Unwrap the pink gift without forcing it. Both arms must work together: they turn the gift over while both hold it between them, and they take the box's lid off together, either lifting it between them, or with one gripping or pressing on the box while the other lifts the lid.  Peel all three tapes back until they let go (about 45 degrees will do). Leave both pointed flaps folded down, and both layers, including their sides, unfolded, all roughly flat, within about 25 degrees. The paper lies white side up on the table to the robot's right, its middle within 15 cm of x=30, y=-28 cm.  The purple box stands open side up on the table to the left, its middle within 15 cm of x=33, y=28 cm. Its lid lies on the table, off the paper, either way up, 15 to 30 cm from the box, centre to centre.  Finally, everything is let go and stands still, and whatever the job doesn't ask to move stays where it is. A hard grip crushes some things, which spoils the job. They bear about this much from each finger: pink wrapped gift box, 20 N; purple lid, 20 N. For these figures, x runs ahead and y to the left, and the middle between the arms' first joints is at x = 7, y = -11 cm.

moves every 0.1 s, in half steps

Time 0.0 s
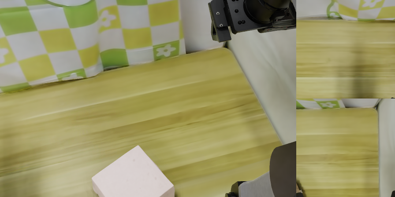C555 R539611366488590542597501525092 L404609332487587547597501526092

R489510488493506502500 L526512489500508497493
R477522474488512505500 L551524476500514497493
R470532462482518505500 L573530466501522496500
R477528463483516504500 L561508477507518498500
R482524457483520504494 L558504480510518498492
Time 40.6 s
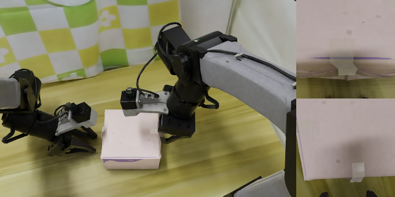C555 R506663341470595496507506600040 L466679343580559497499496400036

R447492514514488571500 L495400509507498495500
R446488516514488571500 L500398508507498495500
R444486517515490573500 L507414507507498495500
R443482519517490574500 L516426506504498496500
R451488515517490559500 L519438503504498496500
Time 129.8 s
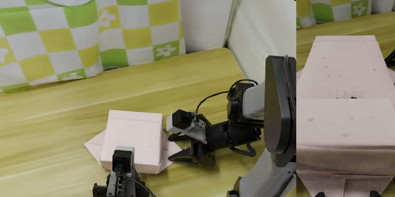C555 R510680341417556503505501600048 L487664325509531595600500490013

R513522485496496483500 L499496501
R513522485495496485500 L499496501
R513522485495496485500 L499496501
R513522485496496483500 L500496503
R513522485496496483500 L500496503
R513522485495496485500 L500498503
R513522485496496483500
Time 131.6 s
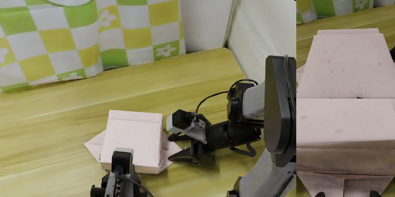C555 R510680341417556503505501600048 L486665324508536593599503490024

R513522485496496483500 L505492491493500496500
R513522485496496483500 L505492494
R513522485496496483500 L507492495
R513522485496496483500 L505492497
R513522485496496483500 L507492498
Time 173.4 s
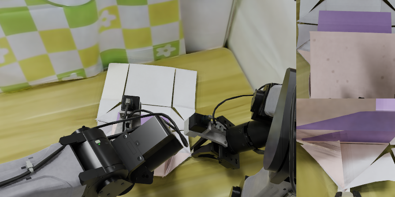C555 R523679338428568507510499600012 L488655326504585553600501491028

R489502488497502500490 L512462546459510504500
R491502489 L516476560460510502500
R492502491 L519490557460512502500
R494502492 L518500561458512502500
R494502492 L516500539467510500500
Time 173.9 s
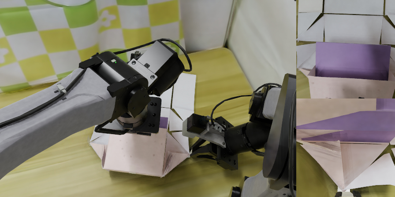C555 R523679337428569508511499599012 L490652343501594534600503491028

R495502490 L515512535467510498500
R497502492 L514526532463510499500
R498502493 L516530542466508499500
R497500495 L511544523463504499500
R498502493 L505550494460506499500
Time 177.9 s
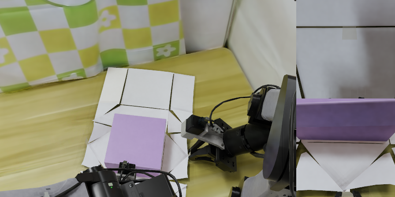C555 R522679336427568507511501599012 L484675292501600510599501486028

L492456503
L493460505
L493462505
L493462505
L493460505
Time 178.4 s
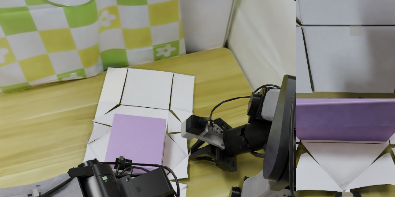C555 R522679336427568507510501599012 L482671292500600509599502487028

L496466504
L497472503
L500478503
L500478503
L502478504
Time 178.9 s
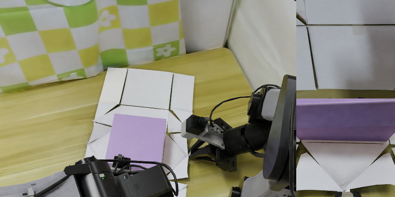C555 R522679336427568507510501599012 L481669292499600509599502486028

L502478504
L503482503
L501488501
hold
hold
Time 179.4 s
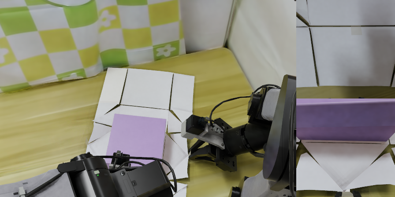C555 R522679336427568507510501599012 L482667293501599510599500486028

hold
hold
hold
R500502500500500500515 L488490511505514494500
R500502500500500500515 L474482523508528488500
R500490500500500500517 L464478532512540484505
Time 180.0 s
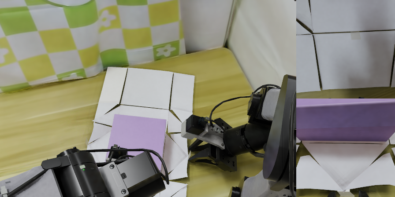C555 R522679336427568507510501599026 L480663296507599514598496481029

R500476500500500500505 L455486529512550487505
R500454500499500501509 L460496526511556488506
R500438497499502501506 L469500526511560488500
R495432490496502502511 L479502527511562485505
R488430484492502500509 L486502528510566482500
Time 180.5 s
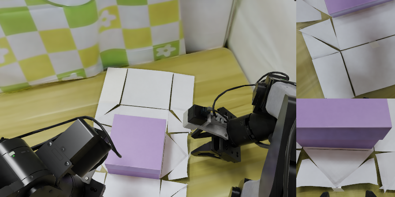C555 R523671339428569510510496599039 L470659303516597520591493460037

R479442481489504501513 L495502533512568478500
R472452480487506499509 L504500538514570475500
R463472478487506499513 L512500540517570472506
R459484482487508499509 L518498543518572471506
R473492492490508499500 L521502548518572468506
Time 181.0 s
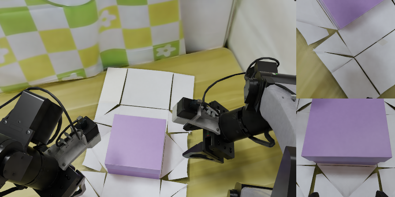C555 R516661335429570508509498600060 L462658311531594516572488432044

R486500501492510500500 L524500554518570468500
R498506509496510499500 L529494561524570465500
R500506508500506500500 L533486568528570463500
R500506508 L534486573531568463505
R500506508 L532490572528566463505
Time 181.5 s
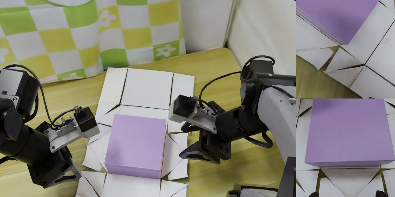C555 R516661335430571508513502599060 L461660321547588507543484411050

R499506507 L532494572528564463506
R499506504 L531498571528562463500
R499506499 L533500565525558463505
R498504496 L533502556522552466500
R498502496 L532502542517544469500
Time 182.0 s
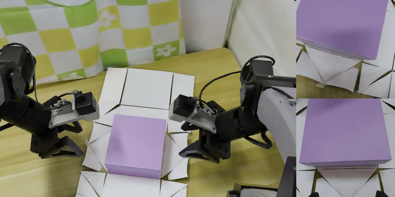C555 R516662336430571510514501599060 L462661336559581501510493401057

L528502528510536471500
L526502516504528474500
L525502509500522476500
L524504506497518479500
L523504504495516479500
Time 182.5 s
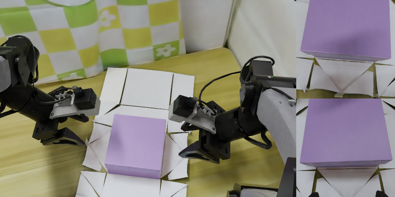C555 R515662336430571510514500599060 L464662341563578496494501400057

L523506504495516479500
L523506504495514479500
L521504497493510481500
L519502493491506484500
L518502489489502485500
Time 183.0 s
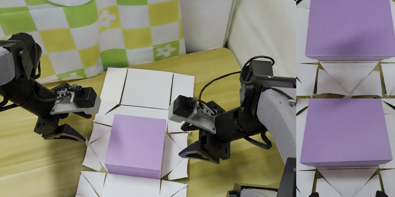C555 R515662336430571509514500599060 L464662344565576494486503401057

L518502489489500485500
L518504489488500484500
L518504489488500484500
L516502491488498486500
L512498492492498491500
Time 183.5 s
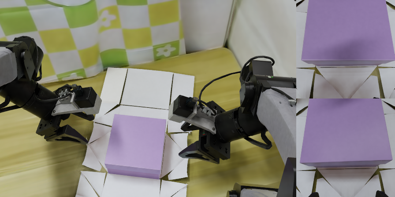C555 R515662336430571509514500599060 L466663343568573491486500401057

L508496497497498495500
L505498497
hold
hold
L500502497
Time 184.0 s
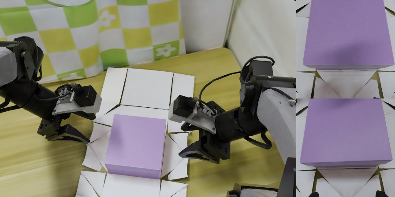C555 R515662336430571509514500599060 L467662343570571490486500401057

L500504497
L500504497
L500502497
L500502497
L500502497
L500502497
L499502499
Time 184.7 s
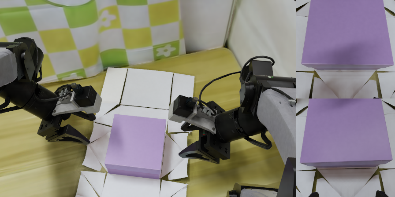C555 R515662336430571509514500599060 L467663342570571490487499401057

hold
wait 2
R483516501 L514516496
R472530502499498499500 L527530494
R466536508 L535536497503498500500
R481522521506504500500 L529522510508498500500
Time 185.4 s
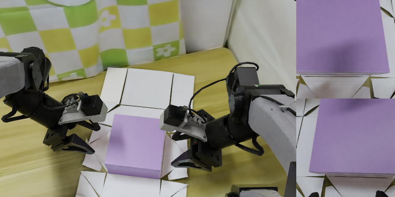C555 R511666332429570503509504599060 L469668338569571487487494401057

R486518531508508500500 L525514520511498499500
R486516533508508497500 L524510524514498499500
R483518528507506498500 L527512518513500498500
R490512529507506498500 L521508516511500499500
R493510529505508497500 L519500517511500499500
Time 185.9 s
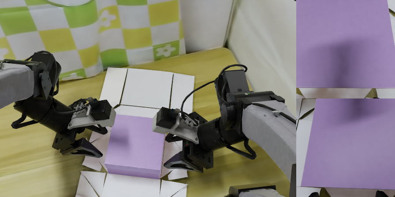C555 R507668333428570504510504599060 L473671339569571488488495401057

R492508527505506497500 L521498519510500498500
R489508525507506495500 L524498516510500498500
R493508523504506496500 L521498513510500498500
R491504525505506497500 L519494512510500498500
R487498523505504497500 L524488516513502498500
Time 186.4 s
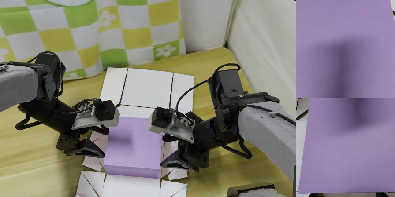C555 R506670333430572504511505599060 L474672339569572488490493401057

R487496523506504500500 L524486516513502498500
R489494525509504502500 L524486516512504495500
R490490526509504505500 L525484514514504494500
R490490526509502505500 L525484514514504494500
R490490526510502507500 L525484514512504492500
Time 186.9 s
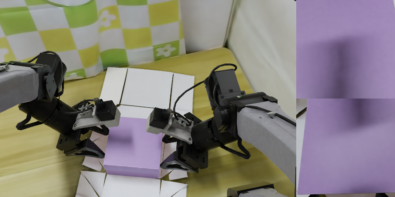C555 R506670333432573504512506599060 L474672339567573489491493401057

R490490526510502507500 L525484514512504492500
R489490525510502507500 L523484513512504492500
R489490525510500507500 L523484510511504491500
R489490525512500505500 L523484510509504490500
R489490525512500505500 L523486507507504490500
